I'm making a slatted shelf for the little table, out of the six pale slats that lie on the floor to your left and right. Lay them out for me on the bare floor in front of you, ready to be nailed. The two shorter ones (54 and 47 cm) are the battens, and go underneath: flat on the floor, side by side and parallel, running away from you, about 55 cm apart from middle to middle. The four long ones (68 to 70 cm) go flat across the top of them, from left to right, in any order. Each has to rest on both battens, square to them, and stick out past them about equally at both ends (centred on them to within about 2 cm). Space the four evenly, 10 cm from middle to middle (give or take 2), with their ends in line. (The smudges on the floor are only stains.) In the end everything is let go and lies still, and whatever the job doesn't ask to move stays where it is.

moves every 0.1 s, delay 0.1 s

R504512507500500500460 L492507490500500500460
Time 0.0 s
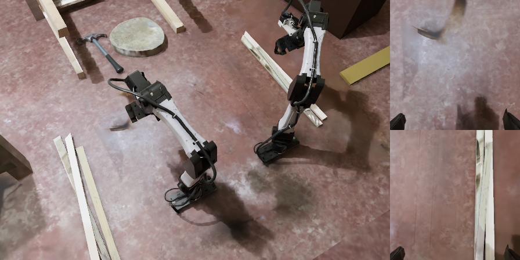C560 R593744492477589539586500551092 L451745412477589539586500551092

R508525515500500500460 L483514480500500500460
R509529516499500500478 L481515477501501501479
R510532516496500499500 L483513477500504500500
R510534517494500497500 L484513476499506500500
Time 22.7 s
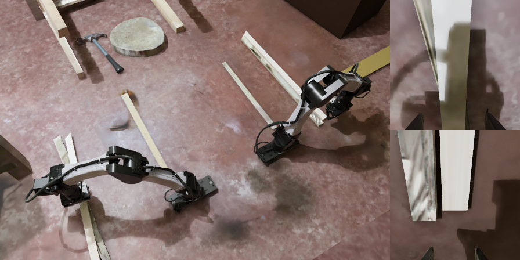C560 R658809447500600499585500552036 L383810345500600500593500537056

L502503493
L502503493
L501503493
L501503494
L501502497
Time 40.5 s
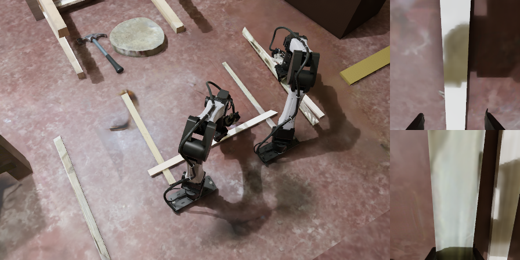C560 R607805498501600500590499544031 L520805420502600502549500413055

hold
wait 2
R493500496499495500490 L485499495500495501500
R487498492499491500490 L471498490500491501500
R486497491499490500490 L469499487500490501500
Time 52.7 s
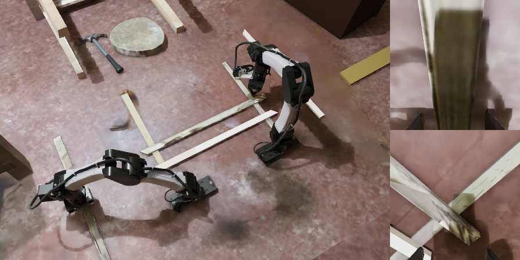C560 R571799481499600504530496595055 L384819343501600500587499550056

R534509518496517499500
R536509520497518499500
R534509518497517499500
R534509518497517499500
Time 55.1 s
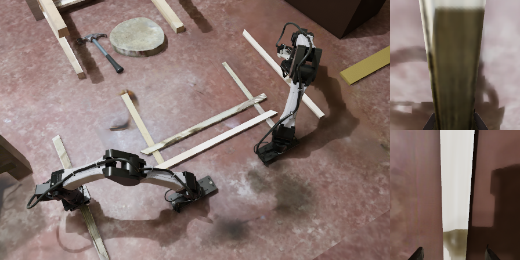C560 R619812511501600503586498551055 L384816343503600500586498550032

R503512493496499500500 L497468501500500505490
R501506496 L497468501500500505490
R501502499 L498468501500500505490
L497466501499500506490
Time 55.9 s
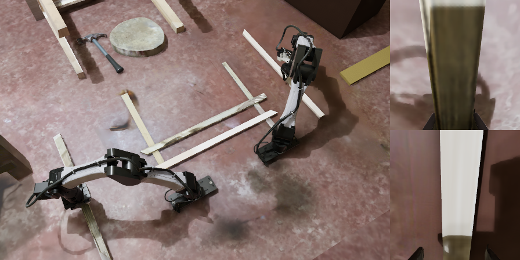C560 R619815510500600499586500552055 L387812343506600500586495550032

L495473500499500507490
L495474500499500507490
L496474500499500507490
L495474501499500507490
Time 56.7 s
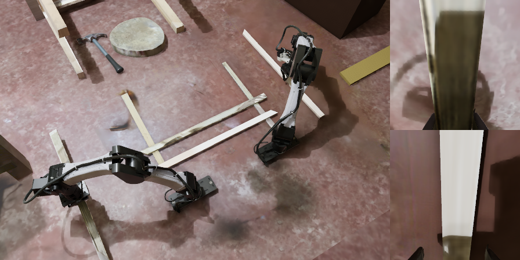C560 R619815510500600499586500552055 L386804343500600500587500550032

hold
hold
hold
hold
hold
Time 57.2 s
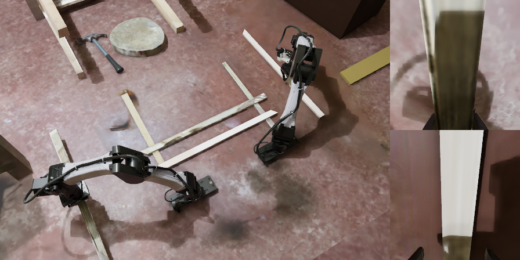C560 R619815510500600499586500552055 L386804343500600500587500550032

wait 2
R501504501 L510500511500504500490
R503508501 L520498522500509500490
R503508500 L522497521500509499490
R501508498 L524495527500512500490
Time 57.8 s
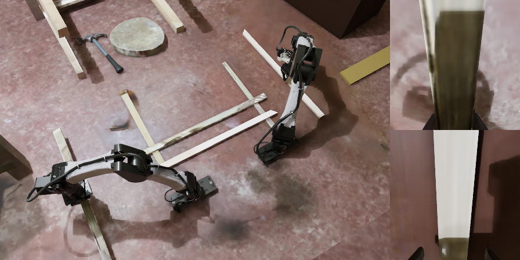C560 R620817511501600500586499551055 L390803346501600500589500546032

R500508497 L527497529500514500490
R499508497 L534498533500515498490
R499507496 L526499526500513499490
R499506497 L525500526500513499490
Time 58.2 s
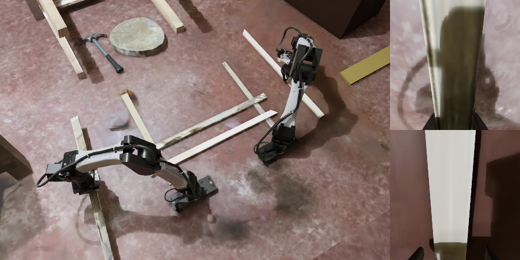C560 R620818511501600500586499551055 L398800356500600500594500534032

R499506497 L528501527500514499490
R499506497 L534501532500515498490
R499505497 L527501526500513499490
R499504497 L527501524500512499490
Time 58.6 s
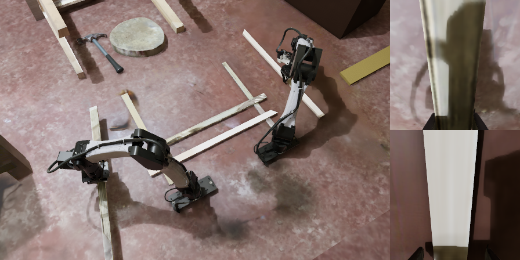C560 R620819511501600500586499551055 L404799364500600500597500523032

R499503497 L529502526500513499490
R499502497 L535502531500515498490
R499502497 L527503525500513499490
R499501498 L527503524500512499490
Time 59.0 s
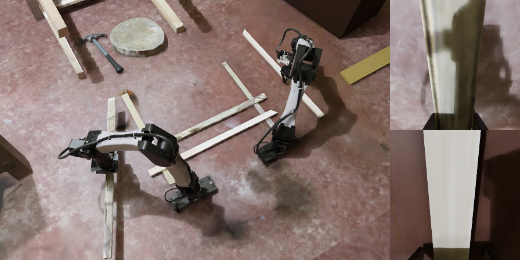C560 R620820510501600500586500551055 L412797373499600500600501509032

L530505526500513498490
L536505531499515498490
L528505523499512498490
L528505522499511498490
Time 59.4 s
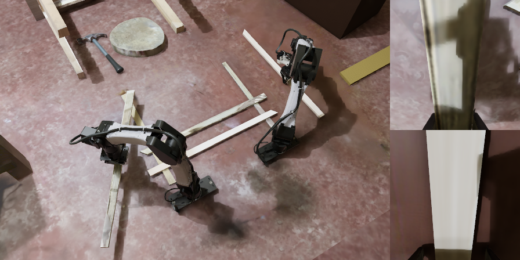C560 R620820510500600499586500552055 L421796384498600500600502493032

L530506523499512498490
L536506529499514498490
L529505521499510498490
L529506520499510498490
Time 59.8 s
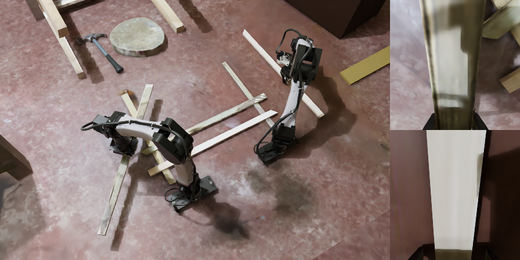C560 R620820510500600499586500552055 L428795392498600501598502480032

L531507522498510498490
L535508527498512498490
L528507520498508498490
L528508518498508498490
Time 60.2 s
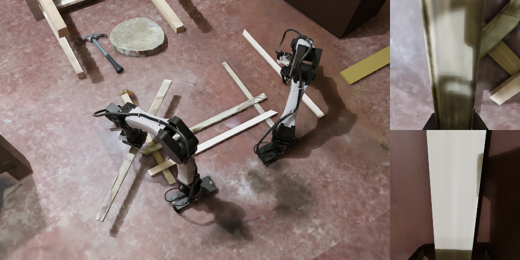C560 R620820510500600499586500552055 L436794402498600502594503466032

L530508520498509498490
L535508525498512498490
L528508518498508498490
L527509518498508499490
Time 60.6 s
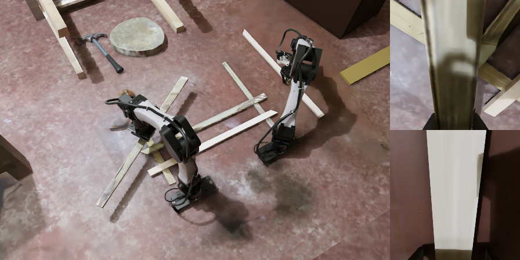C560 R620820510500600499586500552055 L445794411498600502588503454032

L529509521498509499490
L533510526497511499490
L525510519497508499490
L522511521497508499490
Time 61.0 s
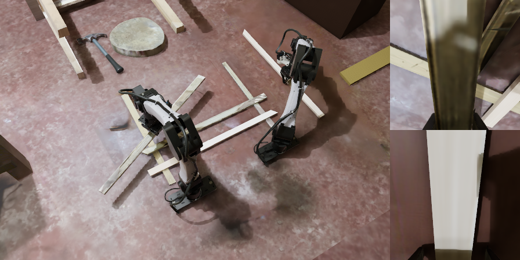C560 R620820510500600499586500552055 L455794418498600502581503442032

L523510525497509499490
L528511531498511500490
L521510524498508500490
L521511523498508500490
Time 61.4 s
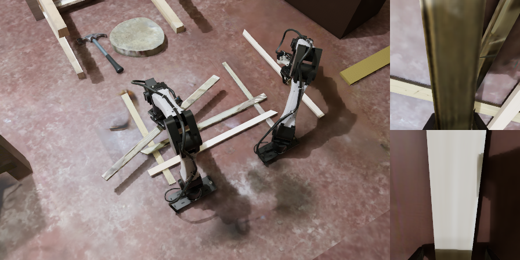C560 R620820510500600499586500552055 L463795427499600502573502432032

L522512527498509500490
L528514531498512500490
L522513524498509500490
R500500501501500500460 L521513524498509500490
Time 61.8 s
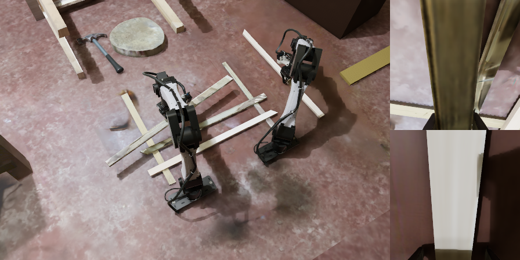C560 R620820510500600499586500552055 L471797436499600502564502423032

R500500500501500500460 L523513527498510500490
R500499500500500500465 L529515532498513500490
R500499500500500500470 L523515523497510500490
R500499500500500500470 L522516523497507500490
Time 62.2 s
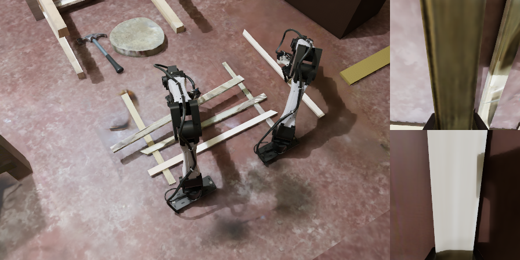C560 R620820510501600500586500552031 L480798446499600502554502416032

R500499500500500500470 L523516526498505500490
L529519530498504500490
L523518520497502500490
L521523518497499500490
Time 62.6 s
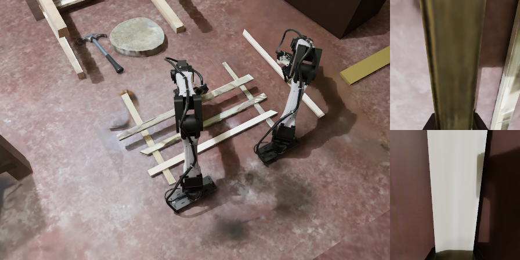C560 R620820510501600500586500552031 L487800455499600503548503412032

L521528519497498500490
L519527517497498501490
R501496504502500500490 L515531511496498501490
R503491509503500499490 L509531508498498501490
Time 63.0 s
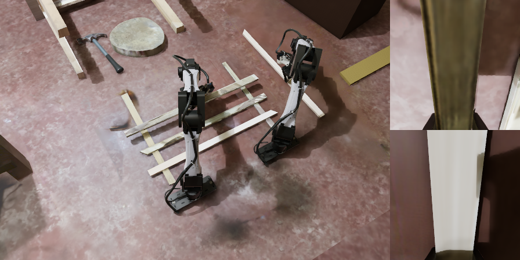C560 R620820510501600500586500552031 L493806460500600501547501412032

R503486508503500499490 L504529505
R503480509503500499490 L503528499497498501490
R502470507503500499490 L502527494495499501490
R502461506504500499490 L502529491494499501490
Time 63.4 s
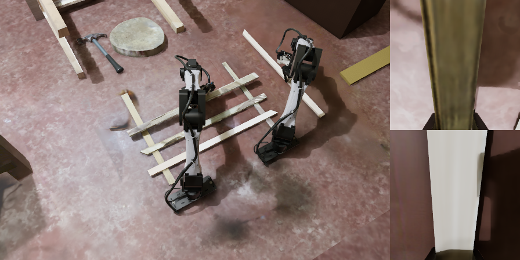C560 R620819509500600498586501552031 L494809464500600505548505413032

R501457503504500499490 L502528489494499501490
R501453501505500499490 L502526489494499501490
R502462505507500498490 L502523489494499501490
R503473509507500498490 L502522489494500501490
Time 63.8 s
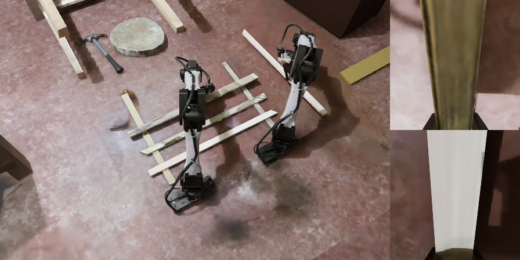C560 R619810506499600495586503552031 L494811464500600505549505413031

R503482510506500498490 L502522489494500501490
R503486509505500499490 L502522489494500501490
R503486509505500499490 L502518491495499501490
R503486509505500499490 L500509496
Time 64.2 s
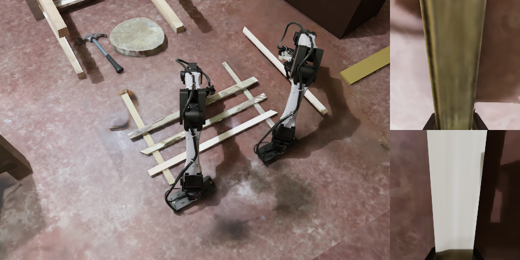C560 R619809506500600496586502552031 L494816462499600500549500413031

R503487508504500499490 L499502499500499500527
R502490505503500499490 L499500500500500500527
R502494503 L500500499500500500522
R501497501
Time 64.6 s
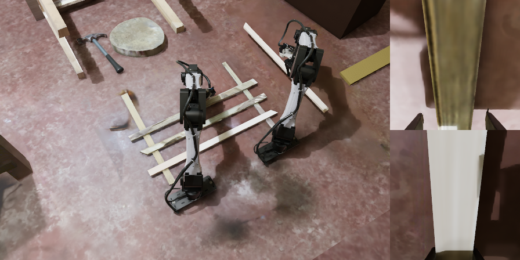C560 R620806508501600500585500552031 L494817462499600500549501413057

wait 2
L499497503
L499495506502500500500
L499486509503500500500
L499479510504500500500
L499479511504500500500
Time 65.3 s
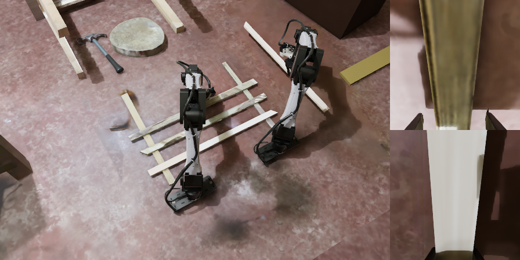C560 R620805509501600500586499552031 L494816462499600500549500413057

L499477510504500500500
L499475508504500500500
L499474508504500500500
L499474508504500500500
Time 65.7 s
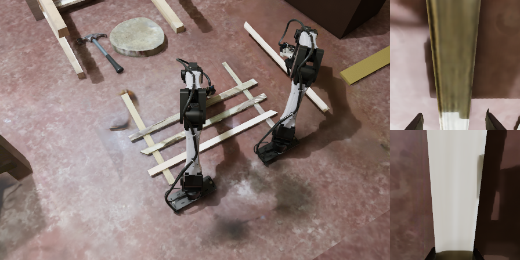C560 R620805509501600500586499552031 L494814462499600498549499413057

L499474509505500500500
L499474509505500500500
L499473508505500500500
L499473509506500500500
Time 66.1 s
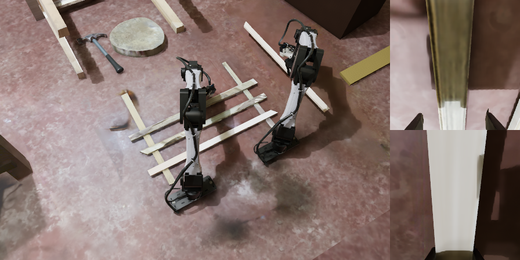C560 R620805509501600500586499552031 L495811461499600497549498413057

L499476509506500500500
L499479509506500500500
L499481508505500500500
L499481508505500500500
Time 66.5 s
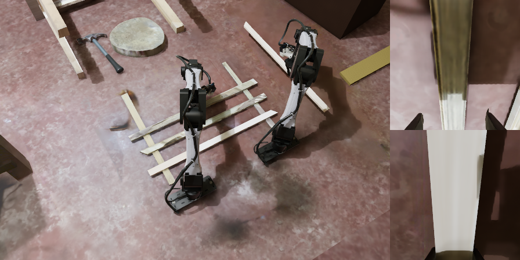C560 R620805509501600500586499552031 L495809461499600497549498413057

L499481508505500500500
L499485507505500500500
L499491504503500500500
L500497502
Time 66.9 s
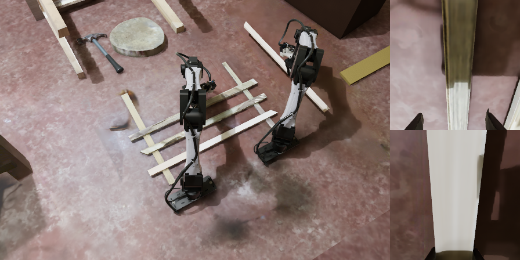C560 R620805509501600500586499552031 L495805463499600502549502413057

hold
hold
L500502499
L499502499
hold
hold
L501502499
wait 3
R490499499500496500490 L489498489
R480497498500491500490 L479495479
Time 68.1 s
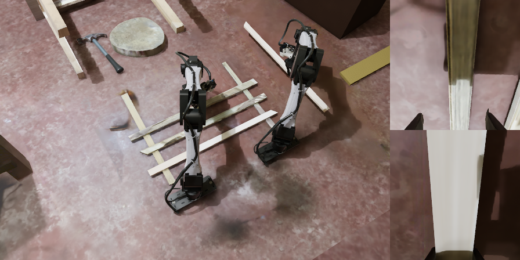C560 R620805509501600500585499552031 L494804463499600502549503413057

R479496496500490500490 L477494477
R470494495500487500490 L473490475501497500500
R465495492499485500490 L472491473501494500500
R461496491498483501490 L469492469500490500500
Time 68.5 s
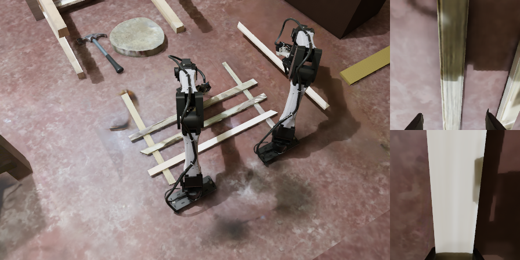C560 R615803509501600502581498559031 L487802456499600501552502415057

R468499491498486501490 L476494477500492500500
R469500490498486501490 L476494476500491500500
R467499489497486501490 L475495473500489500500
R462498489498483501490 L470493468500486500500
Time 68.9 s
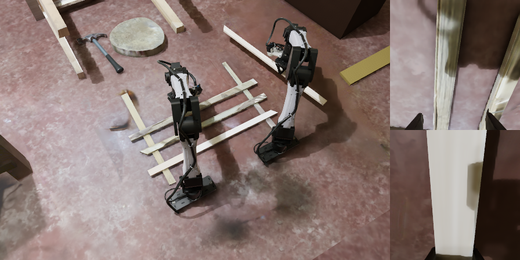C560 R605801508501600501570498571031 L477799447499600501562502421057

R468499490498486501490 L476494475500488500500
R469499490498486501490 L477494475500488500500
R467500489498486501490 L475496472499487500500
R462499488498483501490 L470495467499485500500
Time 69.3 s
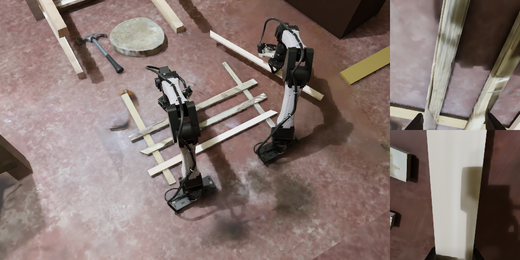C560 R597800508501600501561498579031 L470796440498600503570503429057

R468500489498486501490 L478496473499488499500
R469500489498486501490 L479496473499488499500
R468501488497486500490 L477496471498488499500
R463500488497483500490 L472495466498485499500
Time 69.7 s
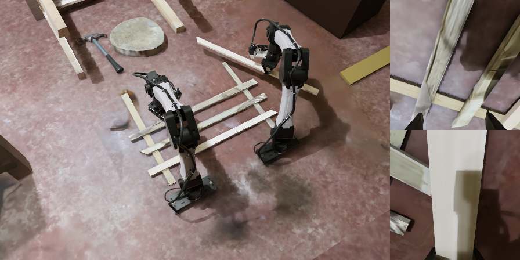C560 R588799507501600501549498587031 L460793432498600503579504439057

R469500490498486501490 L479496473499489499500
R471499492499486501490 L480496473499489499500
R469498493499486501490 L479496470499488499500
R463497492499484501490 L474495466499486499500
